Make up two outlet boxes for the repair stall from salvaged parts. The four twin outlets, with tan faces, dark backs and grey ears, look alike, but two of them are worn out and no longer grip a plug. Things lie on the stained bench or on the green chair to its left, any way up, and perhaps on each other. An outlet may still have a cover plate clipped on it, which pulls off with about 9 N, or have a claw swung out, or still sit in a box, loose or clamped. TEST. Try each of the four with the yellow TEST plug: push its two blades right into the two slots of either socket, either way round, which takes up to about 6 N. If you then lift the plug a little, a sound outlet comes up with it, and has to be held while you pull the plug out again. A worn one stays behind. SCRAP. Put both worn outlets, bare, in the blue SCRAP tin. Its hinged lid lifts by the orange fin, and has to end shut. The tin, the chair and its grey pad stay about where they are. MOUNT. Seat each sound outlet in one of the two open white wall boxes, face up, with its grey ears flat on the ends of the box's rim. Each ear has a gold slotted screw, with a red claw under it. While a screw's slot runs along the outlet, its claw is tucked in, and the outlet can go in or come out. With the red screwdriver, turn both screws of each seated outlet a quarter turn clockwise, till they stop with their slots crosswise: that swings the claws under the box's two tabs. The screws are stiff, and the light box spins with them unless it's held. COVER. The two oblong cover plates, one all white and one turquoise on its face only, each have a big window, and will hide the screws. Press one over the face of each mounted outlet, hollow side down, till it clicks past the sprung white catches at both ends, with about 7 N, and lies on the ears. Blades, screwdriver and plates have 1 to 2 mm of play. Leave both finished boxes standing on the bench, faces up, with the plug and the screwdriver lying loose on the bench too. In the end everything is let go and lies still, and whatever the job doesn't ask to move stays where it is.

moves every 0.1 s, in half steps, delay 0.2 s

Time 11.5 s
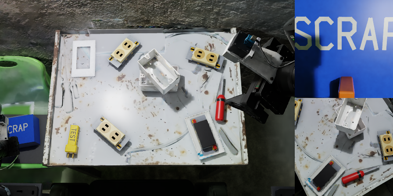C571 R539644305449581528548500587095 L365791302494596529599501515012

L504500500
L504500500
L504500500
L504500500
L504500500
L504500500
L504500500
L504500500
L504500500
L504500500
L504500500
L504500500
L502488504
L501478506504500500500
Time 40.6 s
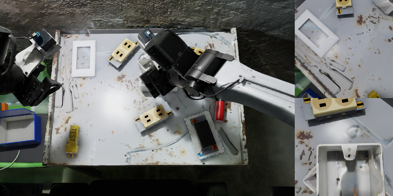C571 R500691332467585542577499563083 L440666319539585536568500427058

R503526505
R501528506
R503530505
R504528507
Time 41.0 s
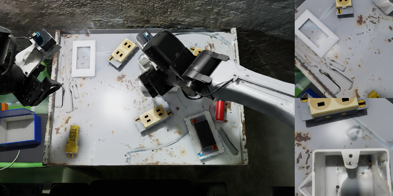C571 R499693333467585542577499563083 L440666319539585536568500427058

R505520504
R505514504
R505510502
R505510502
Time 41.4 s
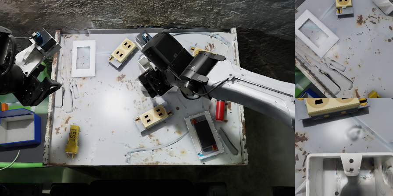C571 R499695333468585541577499563083 L440666319539585536568500427058

R505510502
R505510502
R506510499
R504508498
R503506496
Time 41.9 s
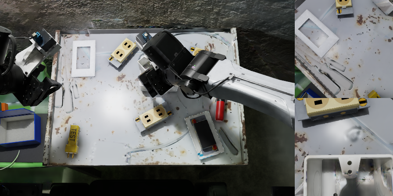C571 R499696334467585541577499564083 L440666319539585536568500427058

R503506496
R503506496
R504506498
R504506498
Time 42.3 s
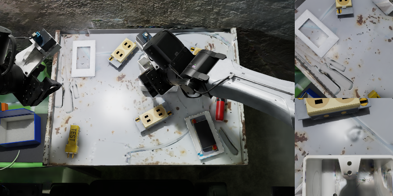C571 R499696334467585540576500565083 L440666319539585536568500427058

R504506498
R504504498
hold
hold
hold
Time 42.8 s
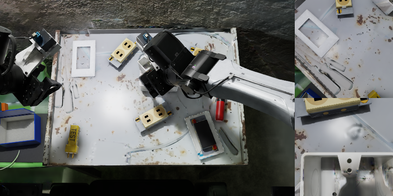C571 R499697334467586540576499565083 L440666319539585536568500427058

hold
R500498500500502500495
R500498500500502500495
R500498500500502500494
R500498500502500499494
R500498500500500500494
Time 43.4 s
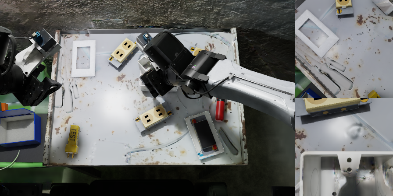C571 R499697334467586540576499565077 L440666319539585536568500427058

R500498500500500500494
R500498500500500500494
hold
hold
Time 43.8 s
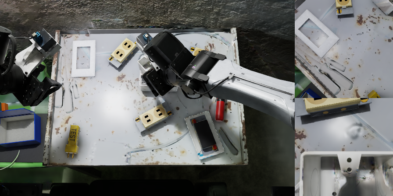C571 R499697334467586540576499565068 L440666319539585536568500427058

hold
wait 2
R500498500500500500495
R500500500500500500495
R500500500500500500494
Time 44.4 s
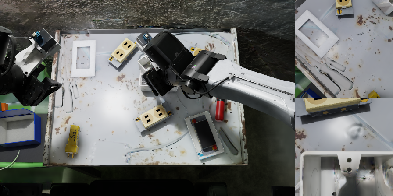C571 R499697334467586540576499565064 L440666319539585536568500427058

hold
hold
hold
hold
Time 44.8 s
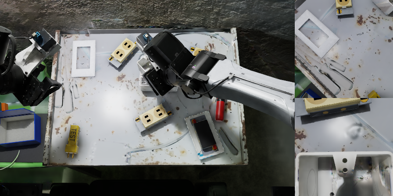C571 R499697334467586540576499565061 L440666319539585536568500427058

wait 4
R500484500
R500470500
R500442500
R500414500
R485408488502488504500
R475414470503476505500
R455444435502450504500
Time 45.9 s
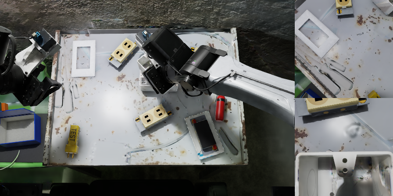C571 R499691334469587538576499565061 L440666319539585536568500427058

R434466408503428505500
R414480389504410507500
R408488383504404507500
R412496390502404508500
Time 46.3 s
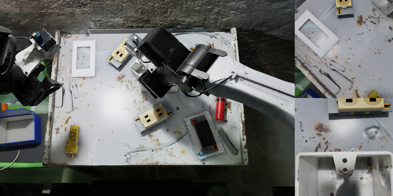C571 R493689324462588528557498582061 L440666319539585536568500427058

R416504399502408508500
R414512398501406506500
R415518393500404504500
R421516390498406505500
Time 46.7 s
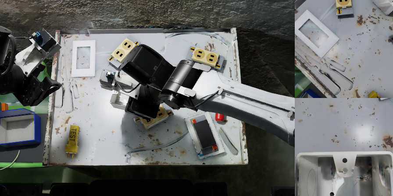C571 R481691309452587510516498599061 L440666319539585536568500427058

R429514393498410505500
R449516414496428505500
R464522431496442505500
R485528454495462503500
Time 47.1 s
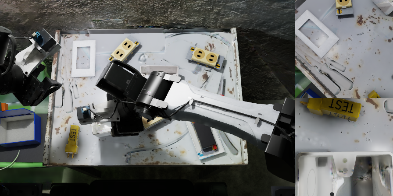C571 R468695295452587490475497597061 L440666319539585536568500427058

R493532470495476503500
R496528479495486503500
R497530486495492503500
R498538488495492503500
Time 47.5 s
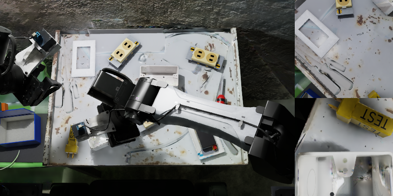C571 R467699292454587484463497593061 L440666319539585536568500427058

R498542488495494503500
R498538488493494504500
R498530488493494504500
R496522488494494505500
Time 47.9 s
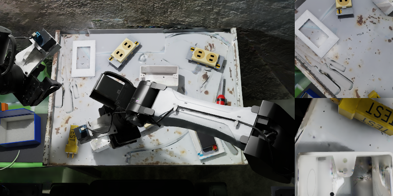C571 R468705292455588484462497592061 L440666319539585536568500427058

R496520488494494505500
R496516488495494503500
R496512488495494503500
R496508488495494503500
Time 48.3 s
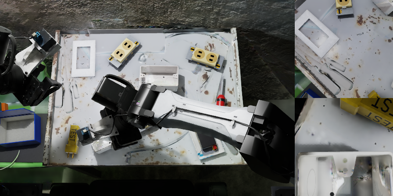C571 R468707292454587484462497592061 L440666319539585536568500427058

R496506488495494503500
R496504488493494504500
R496504488493496504500
R497504490495496503500
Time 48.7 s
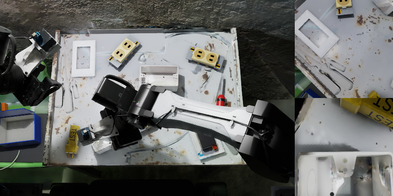C571 R468708291454587483461497592061 L440666319539585536568500427058

R499504494
R502504495
R503504496
R502504499
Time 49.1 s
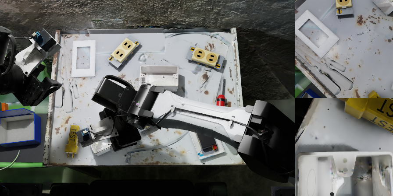C571 R467708290453586481459498591061 L440666319539585536568500427058

hold
hold
hold
R501498502500500500520
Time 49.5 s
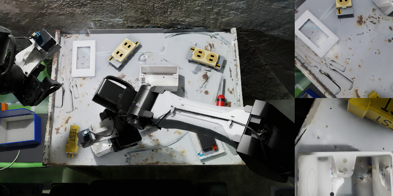C571 R467708290454586480459499591061 L440666319539585536568500427058

R501498502500500500520
R501498502500500500511
hold
hold
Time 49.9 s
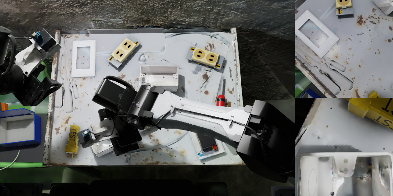C571 R467708290453586480459499591080 L440666319539585536568500427058

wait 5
R503482501
R505466502
R506442503
R505416504
R519400506502508504500
R539392505503514505500
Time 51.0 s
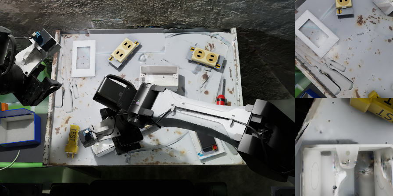C571 R469707290456587479459501591080 L440666319539585536568500427058

R581394508501530506500 L528510506497510504523
R616408510503544505500 L555520510497522508523
R640420518504556507500 L600540523494538514512
R641422529507562510500 L632558529492552520500
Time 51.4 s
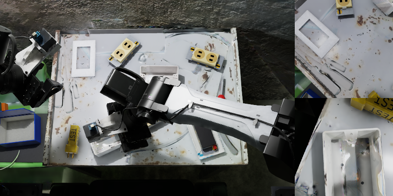C571 R480695290454587482468503595080 L442666320539585535566500425081

R639422534511566512500 L648566534494560523500
R637422535511568512500 L651566535494562523500
R627430533510564511500 L650564533496564522500
R617440530509560509500 L647566528492566524500
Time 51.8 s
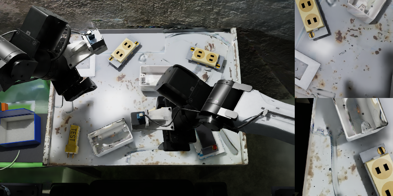C571 R506685291450587497497502600080 L465675326538590519542502409081

R591458523507548505500 L627570515491562527500
R574474516505538502500 L607572503488558529500
R544486511502524499500 L570564487487546527500
R527494509502516499500 L542556481486536525500
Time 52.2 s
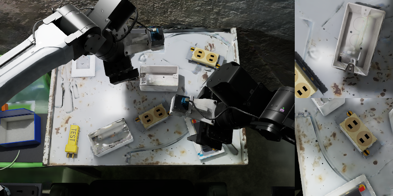C571 R522677294447584512521499598080 L491682335535593510512506401081

R514496506502510499500 L506544472484522522500
R511496503504508498500 L492538471487514518500
R509494504504508500500 L483536468486508516500
R509494504504508500500 L486534473487506514500
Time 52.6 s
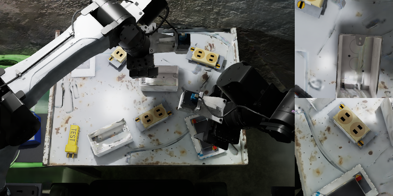C571 R524677295448584513525500597080 L498685336531595505499506400081

R506494503504506500500 L490532476489504513500
R504494503 L493532479489504510500
R501496502 L494530480491504509500
L499522485494504505500
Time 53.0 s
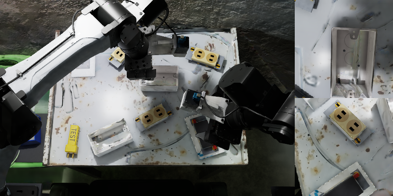C571 R525676295449584516528499596080 L497686335528596502498503400081

L499512489
L500506496
L499504498
L499504498
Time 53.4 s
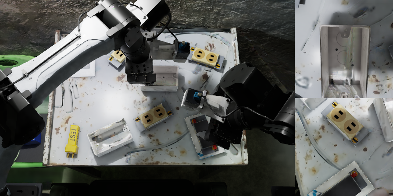C571 R525676296449584517529498596080 L497688333526597500496501400081

L499504498
L499504498
L499504498
hold
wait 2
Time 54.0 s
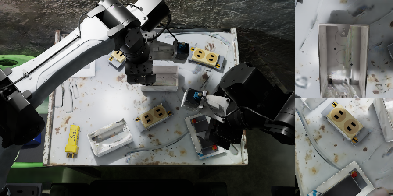C571 R525676296449584517529498596080 L496689333525597499496500400081

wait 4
L506518503
L510538506
L515558508500498500500
L520564508
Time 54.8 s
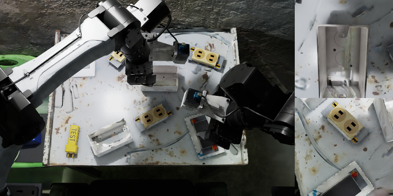C571 R525676296449584517529498596080 L497691333526597499496500400081

L520550508
L521540505
L519530506504496495500
L517530502
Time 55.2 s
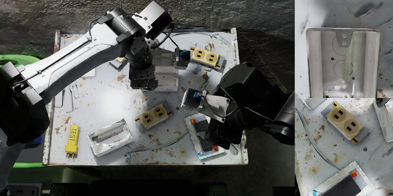C571 R525676296449584517529498596080 L498700333525597498495499400081

L514530502
L514518506
L514514506
L509518504
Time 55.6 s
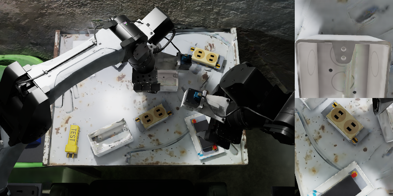C571 R525676296449584517529498596080 L500705333526597499496500400081

L507522501
L506524499
L506522499
L504516500
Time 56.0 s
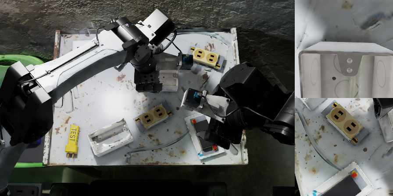C571 R525676296449584517529498596080 L501707334527596499496500400081

L504510500
L503506501
L503506501
L503506501
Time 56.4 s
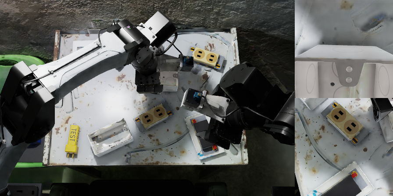C571 R525676296449584517529498596080 L501708334527596499496500400081

L502506499
L503504501
hold
hold
L500496504
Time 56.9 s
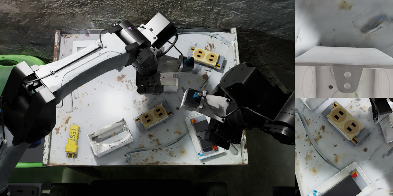C571 R525676296449584517529498596080 L501709333526596499497500400081

L500496504
L500496504
L502496504
L502494504501500502495
L502496504500500500495
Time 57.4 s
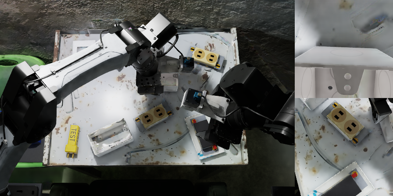C571 R525676296449584517529498596080 L501709333526597499497500400081

L500496500500500500494
L495502496498500501494
L495502496498500501494
L495502496498500501494
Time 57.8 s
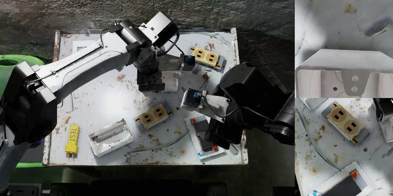C571 R525676296449584517529498596080 L502709334527596500497501400072

L495502496498500501494
L495502496
L495500496
hold
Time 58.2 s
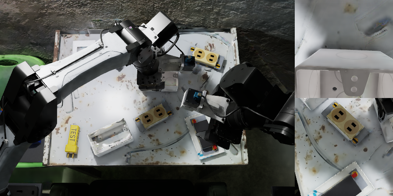C571 R525676296449584517529498596080 L502709334526596500497501400065

L500496500
L503492501
L503492501502500499495
L503492501502500499495
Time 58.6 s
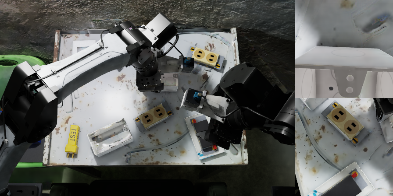C571 R525676296449584517529498596080 L501710333526597499497500400065

L503492501502500499495
L503492501
L503492501
L503492501
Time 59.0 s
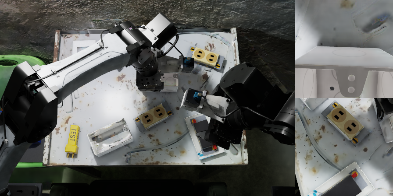C571 R525676296449584517529498596080 L501710333526597499497500400061

L501494502500500500507
L503492501
L501492502
L504494503
L505496504
L505496504
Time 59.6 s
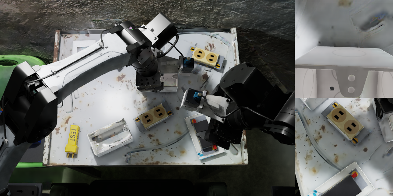C571 R525676296449584517529498596080 L501709333525597498497499400061

L502498504
hold
hold
hold
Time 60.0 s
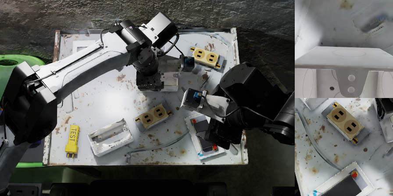C571 R525676296449584517529498596080 L501709333525597499497500400061

L501482502
L500464500
L496434500
L488414499499498503500
L456418489499488503500
L425430478497476504500
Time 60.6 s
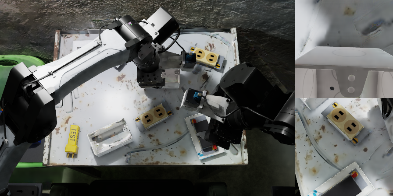C571 R525676296449584517529498596080 L502701334527596500497501400061

L377456458494462505500
L356466464498450501500
L343482475504440498500
L345492483507436496500
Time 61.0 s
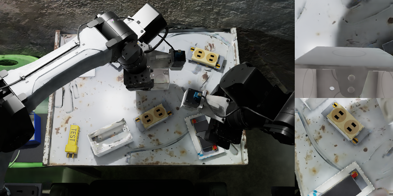C571 R525676296449584517529498596080 L487693326523597500510497401061

L359508488509438495500
L367520486509440495500
L392528491507450496500
L414530495507458496500
